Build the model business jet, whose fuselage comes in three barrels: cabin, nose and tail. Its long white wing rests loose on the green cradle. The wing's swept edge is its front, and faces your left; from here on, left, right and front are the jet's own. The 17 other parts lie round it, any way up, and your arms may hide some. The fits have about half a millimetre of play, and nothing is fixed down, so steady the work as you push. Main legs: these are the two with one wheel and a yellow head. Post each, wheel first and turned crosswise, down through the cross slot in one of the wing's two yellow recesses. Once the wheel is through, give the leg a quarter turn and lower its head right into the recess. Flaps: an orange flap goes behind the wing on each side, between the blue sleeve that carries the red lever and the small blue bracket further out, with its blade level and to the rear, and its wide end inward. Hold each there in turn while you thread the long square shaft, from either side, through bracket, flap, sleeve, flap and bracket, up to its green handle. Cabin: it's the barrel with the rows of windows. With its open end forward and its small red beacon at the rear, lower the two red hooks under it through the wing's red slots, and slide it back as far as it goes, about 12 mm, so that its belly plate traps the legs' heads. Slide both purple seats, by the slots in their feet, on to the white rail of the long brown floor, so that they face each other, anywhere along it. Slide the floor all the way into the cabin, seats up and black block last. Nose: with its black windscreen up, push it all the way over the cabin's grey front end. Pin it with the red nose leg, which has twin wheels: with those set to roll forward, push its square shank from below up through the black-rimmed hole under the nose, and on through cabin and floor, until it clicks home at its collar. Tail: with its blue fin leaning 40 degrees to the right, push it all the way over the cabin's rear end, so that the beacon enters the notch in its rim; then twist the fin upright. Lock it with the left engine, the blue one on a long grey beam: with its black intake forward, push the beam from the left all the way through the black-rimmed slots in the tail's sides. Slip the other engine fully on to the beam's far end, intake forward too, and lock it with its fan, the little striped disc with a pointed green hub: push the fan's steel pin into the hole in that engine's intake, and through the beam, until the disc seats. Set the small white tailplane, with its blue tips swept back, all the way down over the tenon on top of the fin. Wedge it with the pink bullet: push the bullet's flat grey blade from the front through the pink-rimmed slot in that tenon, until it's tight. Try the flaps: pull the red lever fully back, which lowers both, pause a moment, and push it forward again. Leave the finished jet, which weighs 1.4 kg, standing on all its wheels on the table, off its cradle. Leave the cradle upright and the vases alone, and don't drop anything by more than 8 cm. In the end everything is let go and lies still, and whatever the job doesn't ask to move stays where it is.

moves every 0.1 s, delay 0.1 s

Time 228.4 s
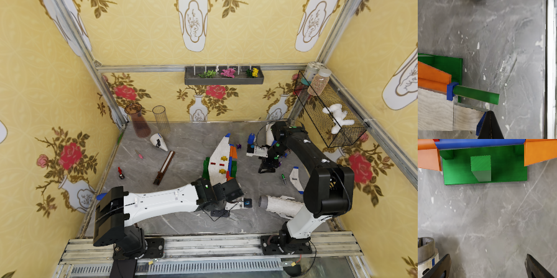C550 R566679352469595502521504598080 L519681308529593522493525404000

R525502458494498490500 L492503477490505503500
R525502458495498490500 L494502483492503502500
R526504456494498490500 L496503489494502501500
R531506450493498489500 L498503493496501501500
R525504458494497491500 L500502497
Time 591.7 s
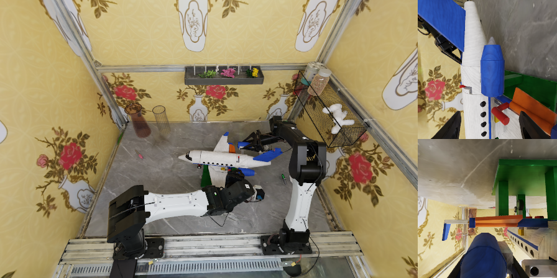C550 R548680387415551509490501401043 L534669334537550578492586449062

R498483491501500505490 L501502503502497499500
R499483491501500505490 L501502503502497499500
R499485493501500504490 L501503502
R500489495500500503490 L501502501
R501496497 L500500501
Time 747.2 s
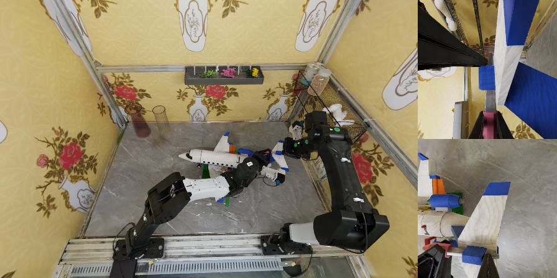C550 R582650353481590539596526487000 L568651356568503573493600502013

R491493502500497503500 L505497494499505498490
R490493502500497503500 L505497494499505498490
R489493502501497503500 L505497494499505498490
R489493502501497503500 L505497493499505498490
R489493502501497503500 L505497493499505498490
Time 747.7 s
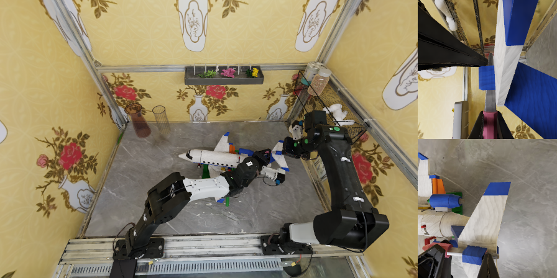C550 R582650353481590539596526487000 L568651356568503573493600502013

R489493502501497503500 L505498493499505498490
R489493502501497503500 L505498493499505498490
R489493502501497504500 L505498493499505498490
R490494501501497504500 L505498493499505498490
R491496500500497504500 L506499492499505499490
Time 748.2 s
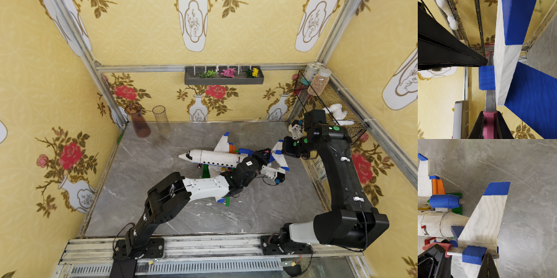C550 R581649353482590539596525487000 L567650357568502573494600502013

R491497500500497504500 L506500491500505500490
R492498500500498504500 L506500491500505500490
R493500501500498503500 L507500490500505500490
R494501501500498503500 L507501490500505500490
R494501501500498503500 L507500490500505500490
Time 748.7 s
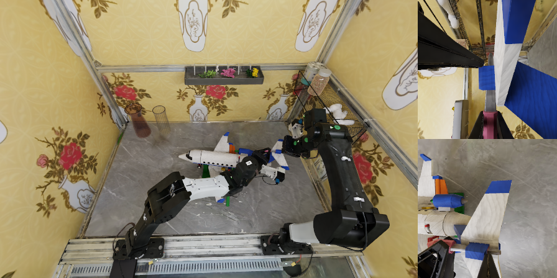C550 R581648353481590540596526488000 L567650357568502574495600502013

R494501501500498503500 L507500490500505500490
R494501501500498503500 L507501490500505500490
R494501501500498503500 L507500490500505500490
R494501501500498503500 L507501490500505500490
R494501501500498503500 L507500490500505500490
R494501501500498503500 L507501490500505500490
R494501501500498503500 L507501490500505500490
R494501501500499503500 L507500490500505500490
R496501501 L506501492500505500490
R497501501 L504501495500504500490
R498501501500499502500 L504500495500504500490
R499501501 L504501495500503500490
L503501496
R500501500500500501500 L503500497
L502500497500502501490
R501501500 L502500498
R502501500 L501500500
R503500500499501500500 L500500501500501501490
R503500500 L499500502
R504500499 L499500502500500501490
R514501499499503496500 L498500503500499500514
R527501499499507492500 L498499503500499500512
R532497500499507490500 L497499504500499501509
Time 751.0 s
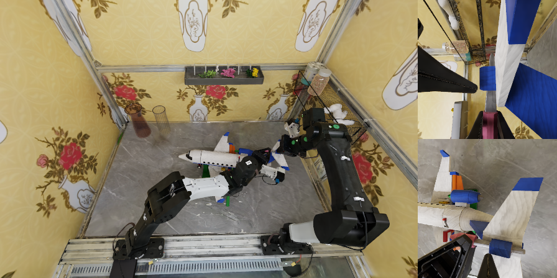C550 R574646353470587538593535494000 L569650355572501570499600500024

R534493500499507489500 L490501511502494504500
R535489500499507488500 L485500507503494505500
R534487498498507488500 L481499502503494506500
R533487496497507488500 L475500498502494507500
R533489496497507488500 L471498495502494507500
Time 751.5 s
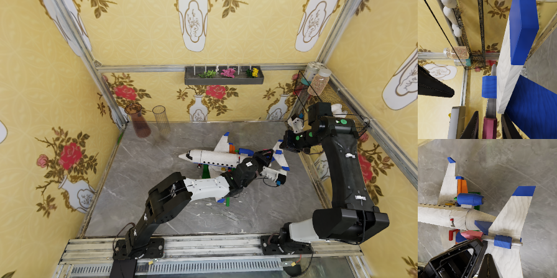C550 R576638354469586540593536494000 L570652353574503567498600498024

R533494495496507489500 L468492501503493506500
R531501495496507489500 L466486509503490505500
R530506495496507489500 L466484512504489504500
R529509496496507489500 L467487513504489504500
R529508498497507488500 L466491514503489505500
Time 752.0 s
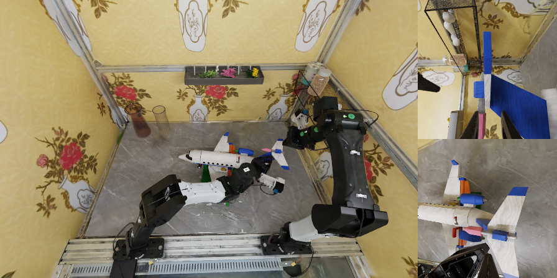C550 R577635353469587539593536494000 L567652347576505564495600497024

R530508499497507488500 L467491514503489505500
R530508500498507488500 L468490514504489505500
R528507500498507488500 L469489515504488504500
R523506500498506489500 L472490516504488504500
R517505500498504491500 L474492517504488504500
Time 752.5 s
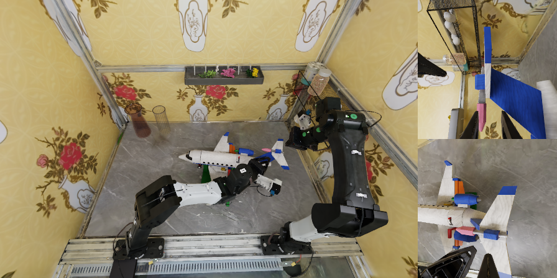C550 R581636353474588539594532490000 L564652345577506564494600497024

R513504500499503493500 L475492517504488504500
R510503500499503495500 L475492518504488504500
R506501500500502496500 L475491518504488504500
R503501500 L478491517503489503500
L483494515502490503500
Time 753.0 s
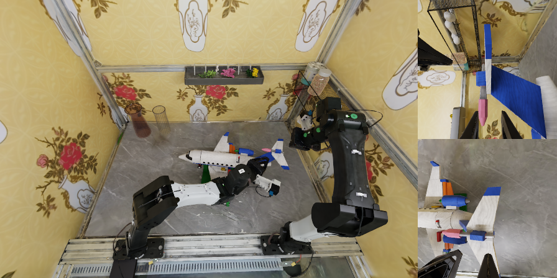C550 R585637353481590539596526487000 L562650345576506565493600499024

L487501514501492503500
R498499500 L491507512500494503500
L495507507499496502500
L498504503
hold
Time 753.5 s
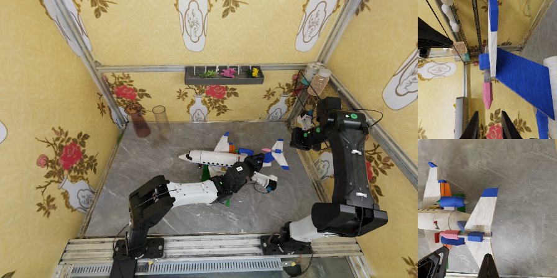C550 R585637353482590539596525487000 L558650348570507571490599500024

L502501499
L502500499
L502500499
L502500499
L502500499
L502500499
hold
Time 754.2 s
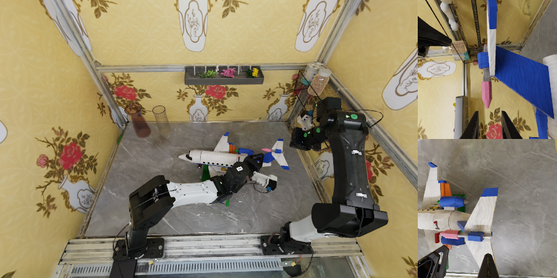C550 R585637353482590539596525487000 L558650348570507571490600500024

hold
hold
L488499506497498499500
L474497512494495498500
L461495518491493498500
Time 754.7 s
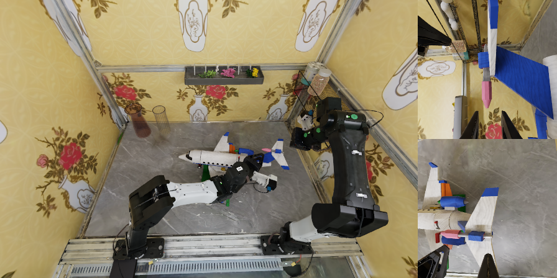C550 R585636353481590539596526487000 L556651349569509572491600497024

L464491516492493497500
R487495497499500501536 L464486515492493496500
R473489494499500501536 L465490513491493496500
R462483491500500500524 L459497516489492498500
R471482492 L466499514491494499500
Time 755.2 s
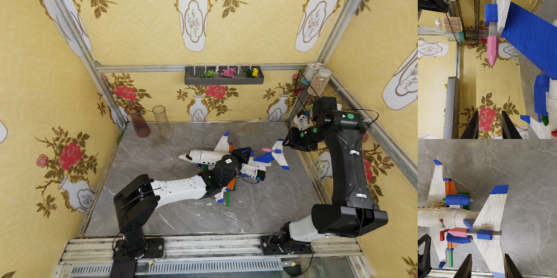C550 R577635352478590538596527490035 L542647356562513578496599486024

R474486490501504497500 L465498513491494498500
R472491489500505496500 L464499512490494498500
R465494488500504495500 L459499514488494498500
R476495492500504496500 L467497511491495498500
R480501494501506493500 L467498510491495498500
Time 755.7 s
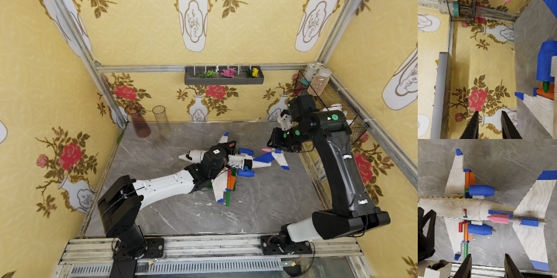C550 R561632347478590537596526493035 L527645364553519582503597475024

R479507495502507489500 L467501509489495499500
R470512493503506487500 L460503513488494499500
R480510497504506489500 L467501510490495499500
R486514502505508488500 L467498509490496498500
R485517504506508487500 L468499509489496498500
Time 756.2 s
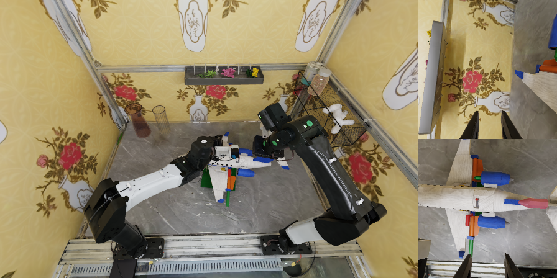C550 R549637343488592537598516492035 L514644369546527584508594466024

R478523501506506485500 L462497513488495497500
R484517503506506488500 L470493510491496497500
R486521507506507488500 L471489509492496496500
R485526508506507487500 L471487508492496496500
R479533506506505485500 L464486512490495496500
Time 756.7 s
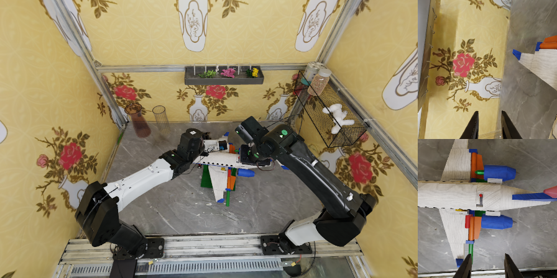C550 R540645340500592540600504491035 L500645374540537584514588455024

R483526506505504488500 L470487510493496497500
R485526507506505489500 L471488508492496497500
R486527507507505489500 L470491507491497497500
R482532504506504488500 L466490510490496496500
R485528505505503489500 L471490509492496496500
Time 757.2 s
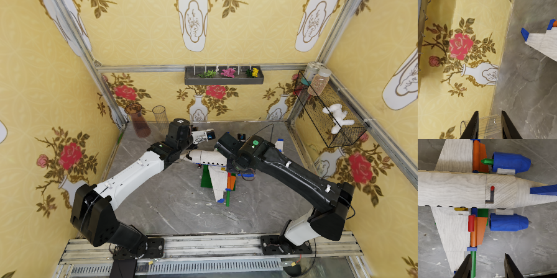C550 R531658338510591541599493491035 L485642381532544584522582448024

R489524507505504490500 L486493502494499498500
R492519507506504491500 L499498496496502499500
R493518505506503491500 L503499495497503499500
R494518504505502491500 L503498496499503499500
R497515504505501491500 L504497497
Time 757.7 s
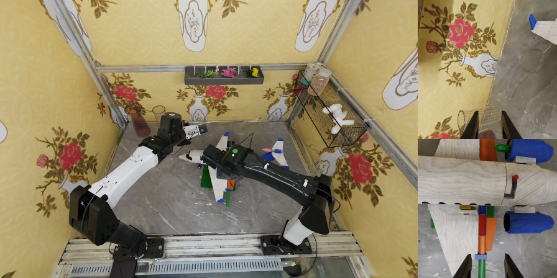C550 R525666337516589543599488489035 L481641382531548582525579444024

R499512505505501492500 L503496497
R500510505504501492500 L502496498
R500510505504501492500 L502496498
R499510504504501492500 L501496499
R499510503504501492500 L500495499
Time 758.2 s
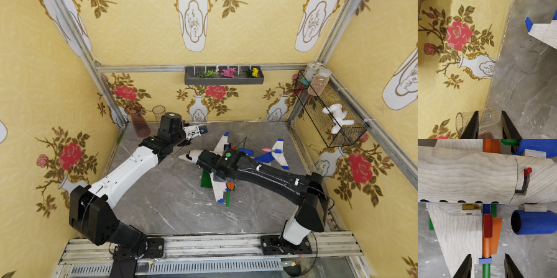C550 R523670338518588544598486488035 L481642381533548581525578443024

R501509503503500492500 L500495500
R503507504503500492500 L500495500
R505505505503500492500 L500496500
R505504505503500493500
R505503504503500493500
